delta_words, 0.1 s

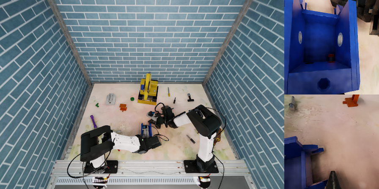R 65 856 436, -79 58 20, 24 0 97, 0. L 53 851 292, 21 83 51, 97 -25 2, 9. Camera 874, 1 77 64, 100 -1 0

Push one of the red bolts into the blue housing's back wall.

L right 4 up 1 near 1 tipnear 1 tipright 1 close 9
